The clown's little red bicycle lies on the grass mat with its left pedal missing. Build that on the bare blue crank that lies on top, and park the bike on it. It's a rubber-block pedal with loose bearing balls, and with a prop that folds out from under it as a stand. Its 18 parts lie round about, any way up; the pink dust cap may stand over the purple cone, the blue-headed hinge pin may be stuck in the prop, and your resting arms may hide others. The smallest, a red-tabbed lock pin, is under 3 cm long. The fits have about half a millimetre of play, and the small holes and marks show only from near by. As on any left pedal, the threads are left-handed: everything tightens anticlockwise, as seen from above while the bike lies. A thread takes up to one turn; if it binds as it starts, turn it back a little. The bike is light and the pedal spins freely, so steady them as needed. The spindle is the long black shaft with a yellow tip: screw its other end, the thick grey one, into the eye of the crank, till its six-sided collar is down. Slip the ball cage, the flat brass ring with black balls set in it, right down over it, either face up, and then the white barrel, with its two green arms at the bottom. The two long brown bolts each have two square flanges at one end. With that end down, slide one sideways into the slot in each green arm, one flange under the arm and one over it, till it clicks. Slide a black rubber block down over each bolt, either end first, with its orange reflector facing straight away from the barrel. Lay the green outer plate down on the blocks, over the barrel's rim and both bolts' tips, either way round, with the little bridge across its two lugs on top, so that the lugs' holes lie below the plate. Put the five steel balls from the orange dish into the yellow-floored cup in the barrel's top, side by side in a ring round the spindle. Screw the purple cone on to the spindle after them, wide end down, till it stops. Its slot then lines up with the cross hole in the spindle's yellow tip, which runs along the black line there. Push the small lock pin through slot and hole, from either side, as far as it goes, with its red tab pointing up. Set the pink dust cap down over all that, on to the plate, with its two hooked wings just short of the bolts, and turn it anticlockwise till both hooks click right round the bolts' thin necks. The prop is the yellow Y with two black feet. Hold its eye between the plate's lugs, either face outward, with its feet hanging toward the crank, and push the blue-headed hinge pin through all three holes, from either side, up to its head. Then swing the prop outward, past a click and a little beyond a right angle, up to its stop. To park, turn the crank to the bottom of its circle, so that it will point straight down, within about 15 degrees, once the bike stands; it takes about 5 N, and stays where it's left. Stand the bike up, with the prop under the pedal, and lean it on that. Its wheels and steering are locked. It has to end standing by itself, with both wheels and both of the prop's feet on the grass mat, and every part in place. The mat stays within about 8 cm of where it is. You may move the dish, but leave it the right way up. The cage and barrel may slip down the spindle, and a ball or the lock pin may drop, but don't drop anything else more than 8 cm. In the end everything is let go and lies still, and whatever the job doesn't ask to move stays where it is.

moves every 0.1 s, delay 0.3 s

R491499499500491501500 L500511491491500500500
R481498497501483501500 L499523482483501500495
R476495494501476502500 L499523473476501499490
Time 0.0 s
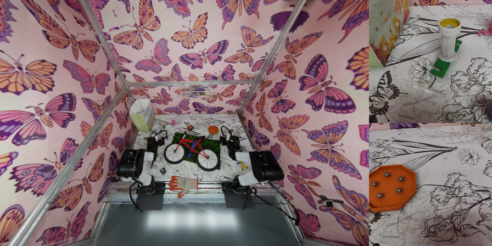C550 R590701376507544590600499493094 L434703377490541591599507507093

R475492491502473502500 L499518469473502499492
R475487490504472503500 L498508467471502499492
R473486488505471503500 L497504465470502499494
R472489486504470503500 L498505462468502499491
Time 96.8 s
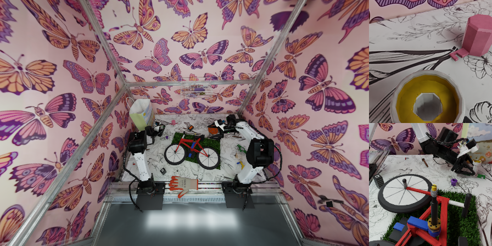C550 R545663362403523498498499600094 L439715411539540583591500458044

L499498506
L499498505
L500498503
hold
hold
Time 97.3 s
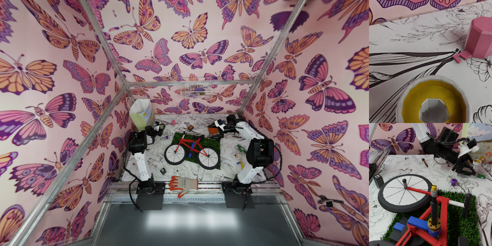C550 R545663362403523498498499600094 L439715412537539584591500459044

hold
hold
L500500500499501500460
L500500500499501500460
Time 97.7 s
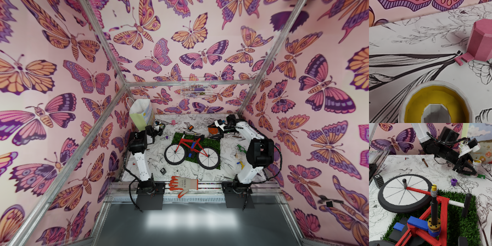C550 R545663362403523498498499600094 L439714413536539584592500460044

L500501499499501500477
L501502498499501500480
L501502498499501500479
L501502498499501500479
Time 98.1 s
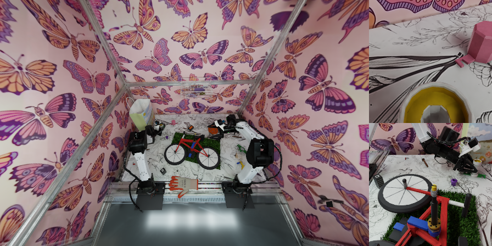C550 R545663362403523498498499600094 L439714413536539585592501460022

L501501498
hold
L501501499
hold
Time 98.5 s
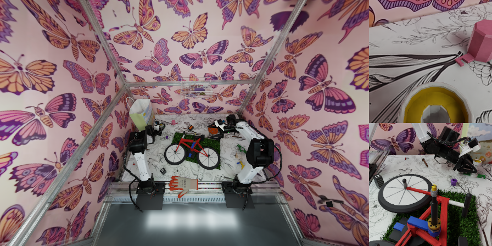C550 R545663362403523498498499600094 L439714413537539584592500460022

hold
hold
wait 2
L501498497497499500490
L502496495494499499490
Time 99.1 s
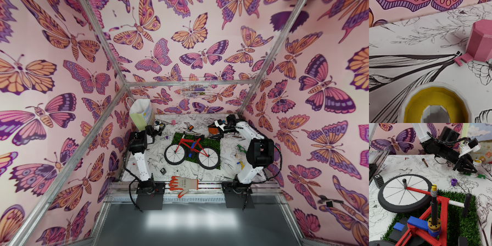C550 R545663362403523498498499600094 L439714413537539584591500459022

L505487494489495498490
L508477493484492496490
L515459496487491497490
L520442501493491498490
L518440502497492499490
L515447500498492499490
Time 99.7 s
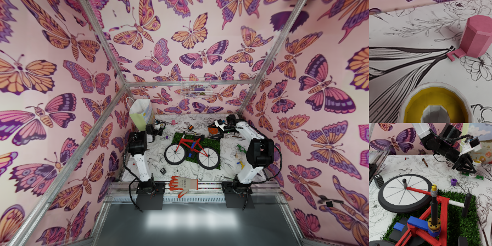C550 R545663362403523498498499600094 L441714411537547580592495461022

L511459495496491499490
L509466491494490499490
L509463490495490499490
L510456492498491499490
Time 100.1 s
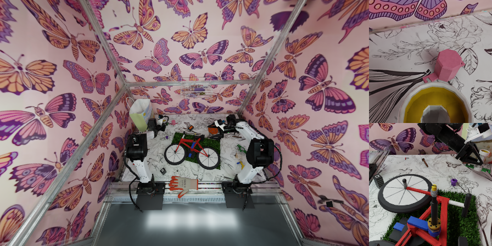C550 R545663362403523498498499600094 L451697411536551578593491463022

L509455490498489499490
L507458488497488500490
L509459486497488500490
L510459485497489500490
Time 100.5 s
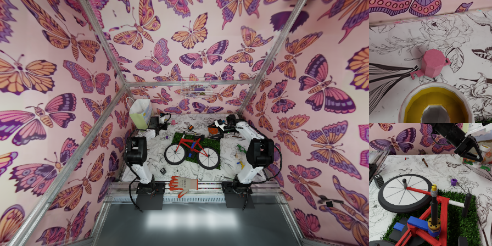C550 R545663362403523498498499600094 L455691407533557575594488468022

L510463484496486500490
L508466483494483500490
L511468484495483501490
L514469485495485501490
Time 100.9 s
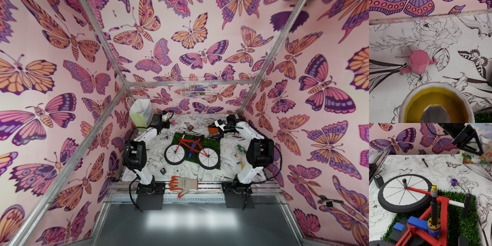C550 R545663362403523498498499600094 L463681402529562573596486474022

L513471485496483502490
L510472484496481503490
L511473483497481503490
L513475483498482503490
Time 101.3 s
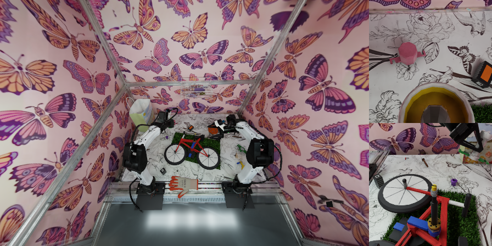C550 R545663362403523498498499600094 L471675397522568570598486483022

L511476483499482505490
L508479483499481506490
L507481483500481507490
L507484482501483507490
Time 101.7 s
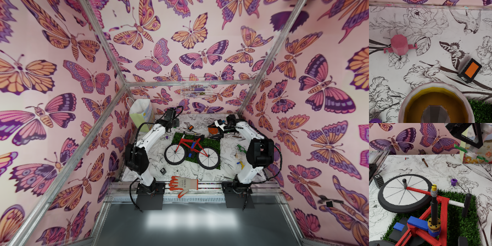C550 R545663362403523498498499600094 L479669392515572568599487492022

L505483482503482508490
L504481483506480508490
L506480483508481508490
L508482482509483508490
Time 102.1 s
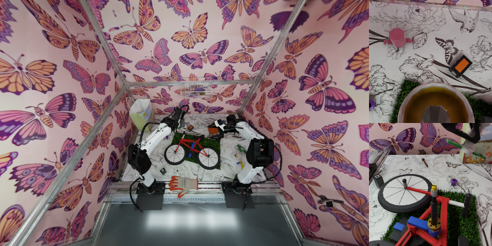C550 R545663362403523498498499600094 L489662384504573568600492503022

L508483485512483508490
L508482489515482508490
L509485490515483507490
L511488490515485507490
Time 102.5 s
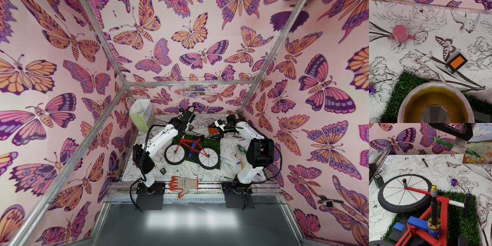C550 R545663362403523498498499600094 L497657377494570571599497511022

L511487490517486507490
L512485490519487506490
L514485489520489506490
L515486488519491505490
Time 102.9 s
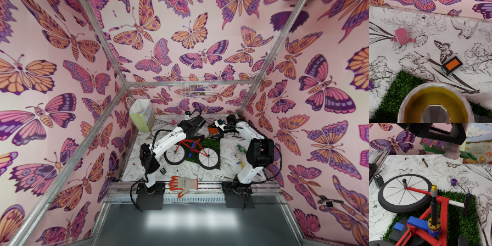C550 R545663362403523498498499600094 L505656372485563576598500519022

L507487492516492504490
L505490494515492503490
L504491495515493502490
L504492496515493502490
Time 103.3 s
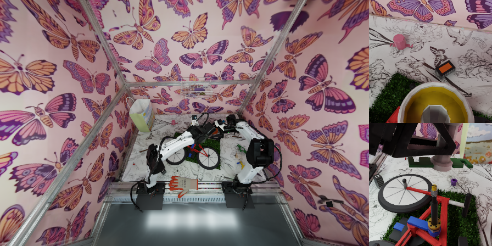C550 R545663362403523498498499600094 L514656367480553582598502522022

L504493497514494502490
L502493498512495502490
L498497500510495502490
L495499502509495502490
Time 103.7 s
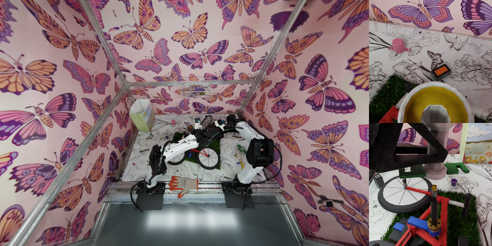C550 R545663362403523498498499600094 L518656364478547586597501524022

L495503502507495503490
L494504502507496503490
L495503502507496503490
L494503501506496504490
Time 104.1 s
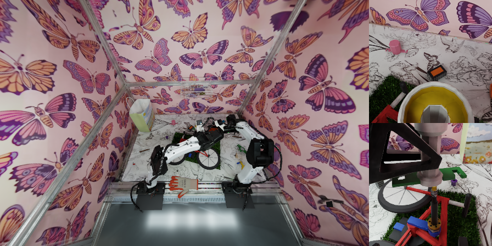C550 R545663362403523498498499600094 L521657362479544587597499524022

L494497502507496503490
L494496502507496502490
L494496503507496503490
L493496502506496503490
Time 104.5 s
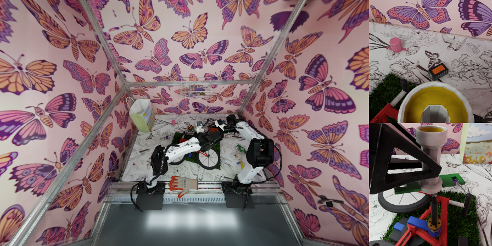C550 R545663362403523498498499600094 L521660362478544587597500524022

L493496502506496503490
L493496502506496503490
L494496502506497503490
L495497502504498503490
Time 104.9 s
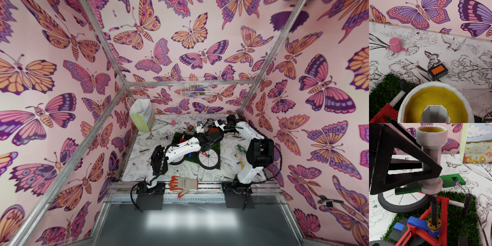C550 R545663362403523498498499600094 L521660362478543588597500525022

L497497501503498502490
L499497501
L500498500
hold
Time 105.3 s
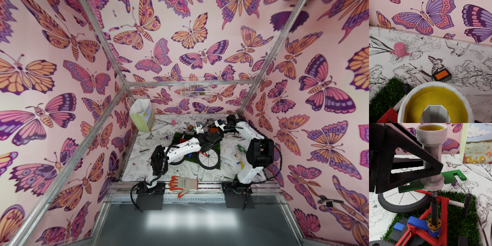C550 R545663362403523498498499600094 L519660363475539588596501527022

L500497500
L500497500
L501497500
hold
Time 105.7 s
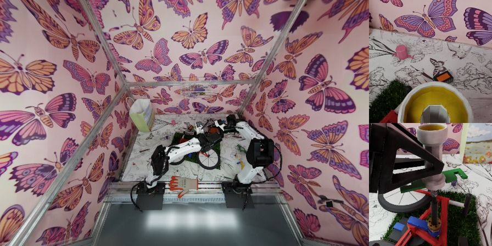C550 R545663362403523498498499600094 L519660363473537589596502528022

hold
hold
hold
hold
